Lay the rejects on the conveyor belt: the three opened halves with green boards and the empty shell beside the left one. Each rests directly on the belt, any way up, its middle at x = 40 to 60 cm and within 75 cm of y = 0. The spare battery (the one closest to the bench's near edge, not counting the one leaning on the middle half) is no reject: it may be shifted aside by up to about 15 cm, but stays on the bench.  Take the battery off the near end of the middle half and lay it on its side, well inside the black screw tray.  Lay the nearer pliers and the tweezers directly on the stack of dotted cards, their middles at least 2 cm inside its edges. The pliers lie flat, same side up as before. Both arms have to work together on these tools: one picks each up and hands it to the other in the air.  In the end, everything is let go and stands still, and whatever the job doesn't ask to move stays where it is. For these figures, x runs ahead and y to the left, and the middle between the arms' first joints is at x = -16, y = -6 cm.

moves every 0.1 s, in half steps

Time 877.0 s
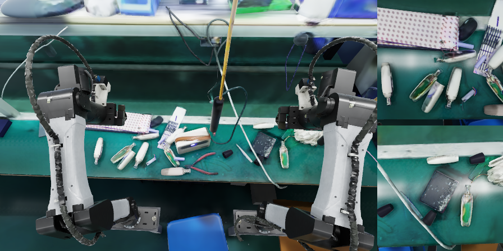C559 R578638339504589545600499494094 L431637342504590544600498494093

R511528496 L494528488502508501500
R519554493503502499500 L488554479503514499500
R524570492504502500500 L486568469505520498500
R526566497510502498500 L489562472512526499500
R528560507517500497500 L493558479516530499500
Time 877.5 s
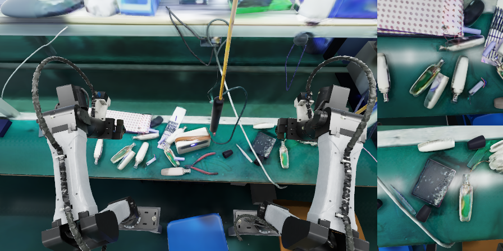C559 R582651335505591542600499490094 L427650336507590542599497489093

R526558510517498497500 L493558481516532499500
R528560511517498497500 L494560484516534499500
R529560514517498497500 L494562484516536499500
R527558513517496497500 L497558483515534501500
R528558511515496496460 L496560480515536501460
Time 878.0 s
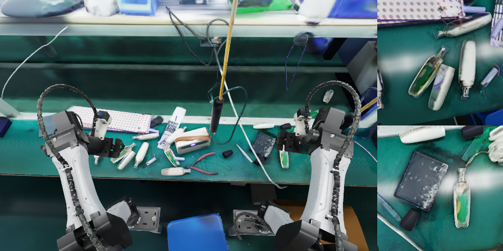C559 R587667333506589544599500487084 L423666330514589543597496476084

R528558511517496497460 L496562480516536499460
R528558511515496496477 L496560480516534499468
R528560511516496494500 L499562479516536499488
R528558511516496494500 L501560480516536499494
R526554510516496494500 L501558480516534499500
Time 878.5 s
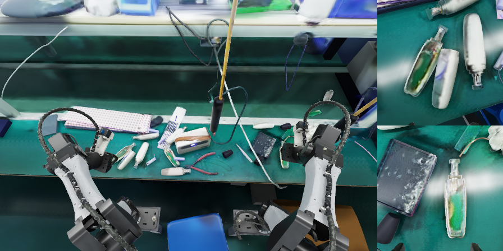C559 R592683330507588546599501485052 L420680323521587544593497462043

R520530514516496494500 L504540491514528498500
R518522518516496494500 L505532494512526497500
R516520517513496495500 L505526494512524497500
R515528510510496498500 L507530490510520494500
R512526508509496500500 L509526491510518494500
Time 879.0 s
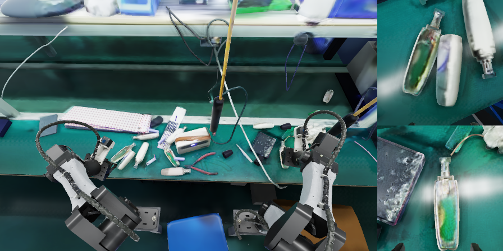C559 R596690331509586550599500484052 L417688321524586545588500452043

R510522507507496499500 L512520493508516493500
R507516508507496499500 L513514495508512493500
R505514507507496499500 L515514496508510493500
R504516506507496499500 L514514494506510492500
R503518504506496501500 L514514494504510491500
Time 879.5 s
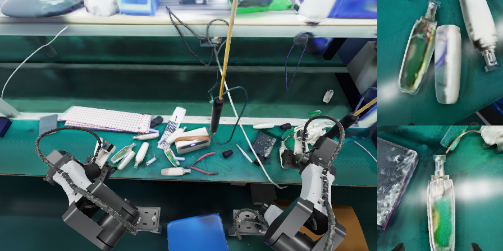C559 R597693331509585552599499483052 L416692320526585545585502447043

R502516505504496500500 L513512495504508491500
R502508505 L517506497504506491500
R499504506504496500500 L519502498505504489500
R499502506 L518498500505502489500
R498502504 L521498499503502488500
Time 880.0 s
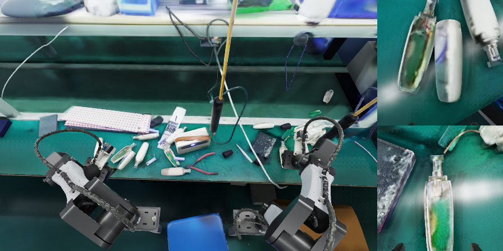C559 R598695331510584553599499483052 L416693319526585545584503445043

R496504503 L521498499503502488500
R496504503 L521498499503502488500
R497504501 L519500498503502490500
L515500496500500491500
L511500496499500493500
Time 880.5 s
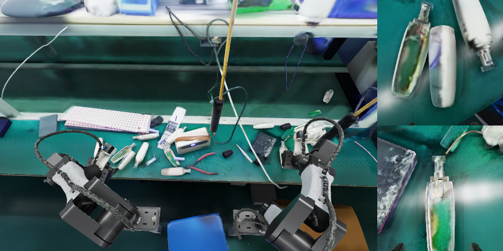C559 R598695331509584554599500485052 L418693319530583547583501445043

L505500498
hold
hold
hold
hold
R505518522 L507516519
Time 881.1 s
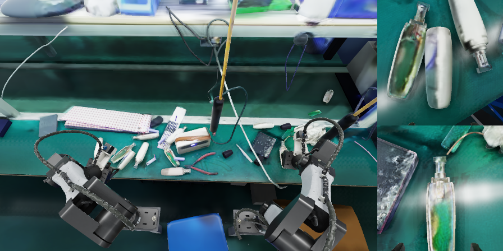C559 R598695332508584554599500485052 L418693319531583546583499445043

R507532541 L513530533
R511538552500498500500 L518540542499502502500
R510534540 L503542535
R513524528505504494500 L488538525504494506500
R511514519505504494500 L483530516503492508500
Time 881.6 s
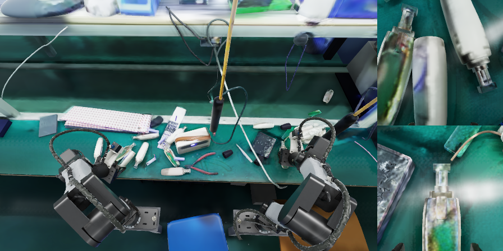C559 R598704337505585553599501487052 L423701323535583544582497443043

R507514512504504495500 L483526512503494508500
R508514511504504497500 L485522513503496508500
R505516507 L487524509502498505500
R504512506 L489518508502498505500
R504510506 L489516508501498507500
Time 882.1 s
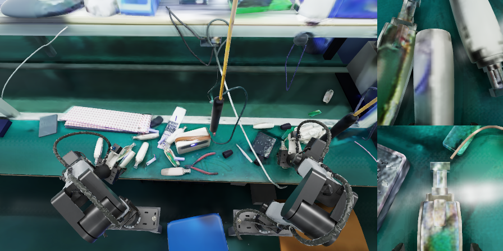C559 R599707338506584554599501487052 L422705324533583545583497444043

R504510506 L489516508501500507500
R503516504 L490518506
R503516504 L491520505
R503510504 L493514505
R505502504 L493510505502500505500
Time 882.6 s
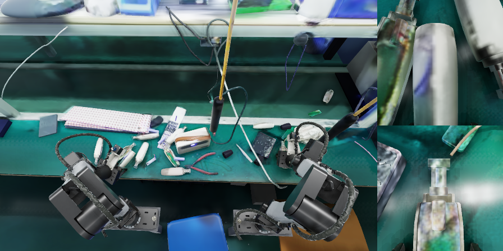C559 R599710338507584554599500487052 L422707324533583546583498444043

R503500504 L491506505502500505500
L494506504
L494504504
L494504504
L494502504
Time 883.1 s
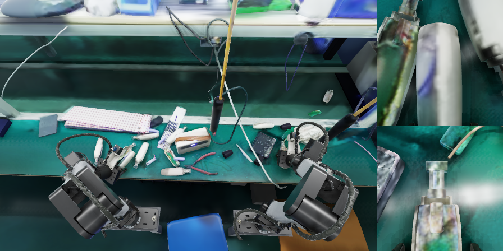C559 R599709338507584554599500486052 L421707324532582546583499444043

L496502503
L498502499
hold
hold
hold
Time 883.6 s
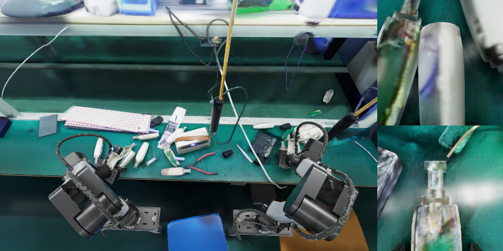C559 R599710338508584554599500485052 L421708325532583547583500444043

hold
R500500500500500500474 L500500500499498502478
R500500500500500500474 L500500500499498502478
R500500500500500500486 L500500500500498500488
R500500500500500500492 L500498500500500500492
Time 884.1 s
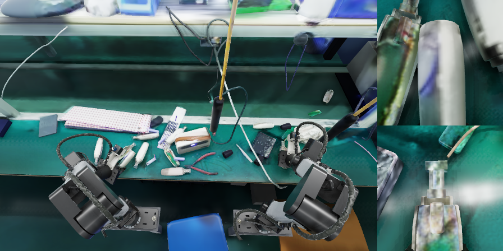C559 R599710338508584554599500485034 L421708324531583546583500444030

R500500500500500500492 L500498500500500500492
R500500500500500500492 L499498502500500500492
R500472500 L499470502
R500444500 L499440502
R497406507 L497398510502490501490
R498374519 L498372517502482501490
R484390532 L507396537497476496490
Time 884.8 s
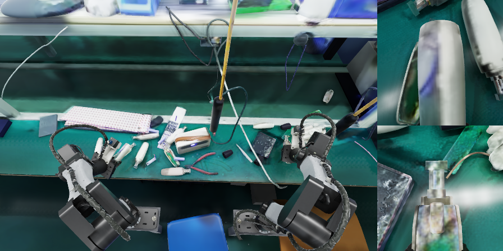C559 R599696341509582556599499486034 L420693328525583550585506447030

R473424534 L512430553494474490490
R464454534491504505490 L512462563491472487490
R465470541491508505490 L501478576494470490490
R469472556495510502490 L490484591497470496490
R470476563499510502490 L484486603502470501490
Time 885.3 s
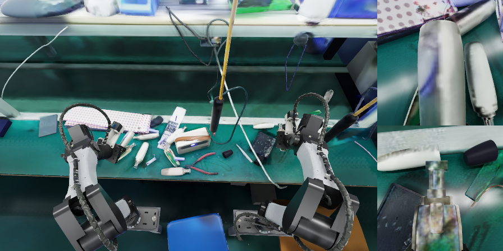C559 R591689351506585553599500488034 L425688339526584547590497456030

R485478544500510500490 L479484581505474503490
R487478549503510499490 L476482586507476503490
R484476561504508497490 L479482594509476504490
R472478577504506497490 L484484612509478504490
R483478558505506498490 L483484585509482504490
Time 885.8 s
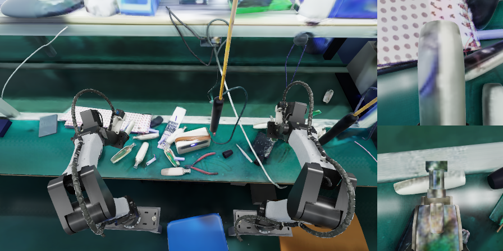C559 R584689361506586551599500488034 L425689353521585548594496466030

R487476558508508497490 L481480586511480505490
R486476566508508497490 L482480593511478505490
R477474584508508497490 L488482612509478504490
R483476567508506497490 L486484589509482504490
R485476564508506497490 L483484587509482504490
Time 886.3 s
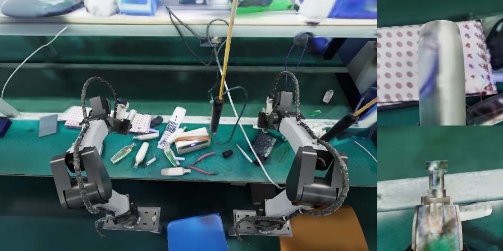C559 R578689372507586550599500487034 L425689367515586549597497475030

R485476568508504497490 L483484592509480504490
R477478584508502497490 L489486610509480504490
R481480562505502498490 L490486586509484504490
R484484561505500498490 L489486583509482504490
R484484566505496498490 L486486589509480504490
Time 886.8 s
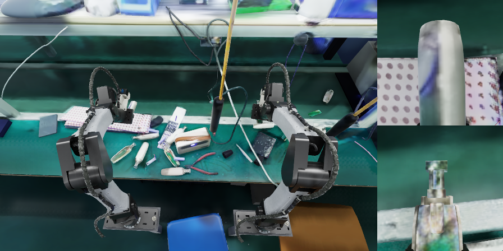C559 R573689383506585552599500488034 L425689380510586551599498484030

R476486582505492498490 L490488608509480504490
R480488559504494497490 L491492582507484503490
R479490557502492496490 L489492579507482503490
R478490560501490498490 L488492585507480503490
R478490574504488497490 L490492599507480503490
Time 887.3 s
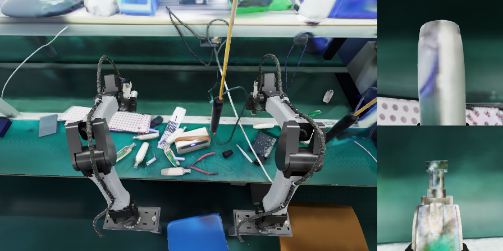C559 R568689396504585553600500492034 L426688396504585553600499493030

R481492558501490498490 L493496579504484502490
R482494542499490497490 L491500560501486503490
R484492539501490498490 L488500552501486503490
R485490540501490498490 L490500553503488504490
R485492535501490498490 L493502548501490503490
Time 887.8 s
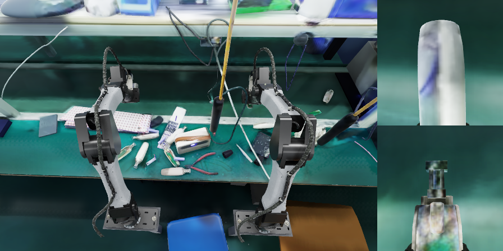C559 R565690405503585553600500496034 L426688407501584554600499499030

R488492530501490498490 L494502539501490503490
R488492525501490498490 L492500536501492503490
R489492523501492498490 L492502531503492504490
R489492523501492498490 L492502531503494504490
R490492522501492498490 L492504531503494504490
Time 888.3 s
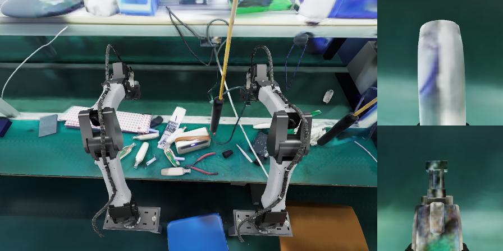C559 R564691409501585553600500498034 L426688411499585553600499503030

R491492522501492498490 L492502534503494504490
R494490517501492498490 L491502527504494502490
R494490513503494499490 L492502521
R497490507501494498490 L492502516
R497490507 L492502516
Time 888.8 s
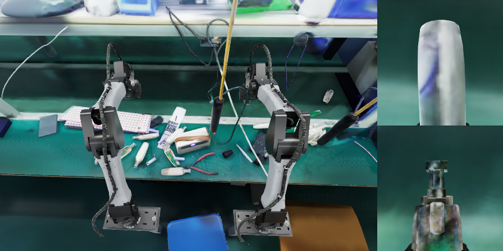C559 R563691410501585553600499499034 L427688413499585553600499505030

R497490507 L491502518
R497488507 L491500518
R497490507 L493500514
R497494505 L493500510
L497496507
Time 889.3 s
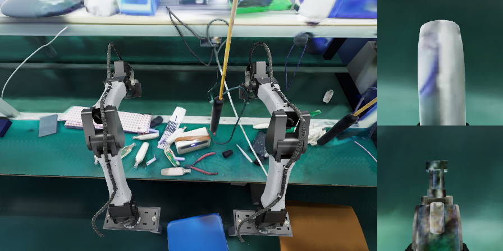C559 R563690411500584554600499501034 L426689414497585553600500505030

L497496507
L497496505
L498498504
hold
hold
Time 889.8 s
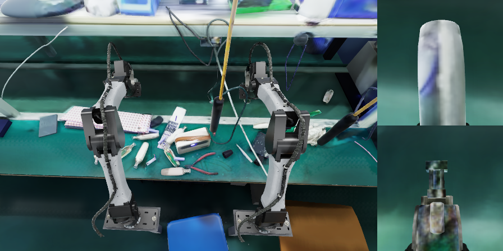C559 R563690411500585553600499502034 L426688415497584554600500506030

hold
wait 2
R499526515 L500528513
R497552530 L501554529
R498554532 L501556529
R497558534 L501558529
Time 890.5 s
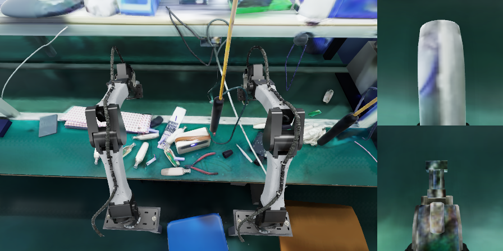C559 R562698414500586551600499502034 L425697418497585553600500506030

R497542534 L502540528
R497528539509502500490 L503528535
R499522535509502500490 L503524530
R499522526508502502490 L505522522
R501518521506502501490 L506520516
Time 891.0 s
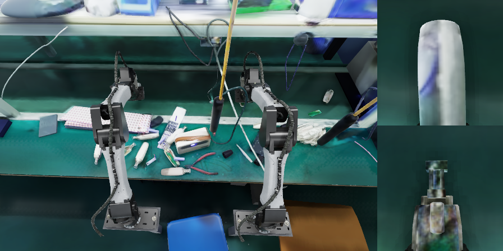C559 R561706418500586552600499503034 L425705422497585553600500506030

R503516517506502501490 L506516512
R501514516 L507514512
R502512514 L506512510
R501514512 L507514508
R502514510 L506514505
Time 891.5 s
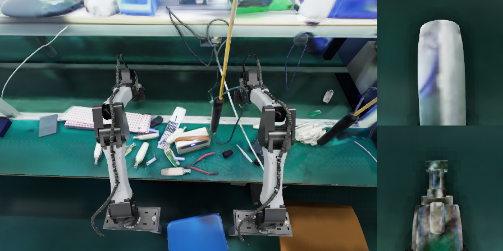C559 R561709420500585552600499503034 L425708424497584554600500506030

R503512508 L505512503
R502510505 L506510501
R503508504 L505510498
R502508501502502501517 L506512496497500501520
R502508501500502500517 L506512496497500501520
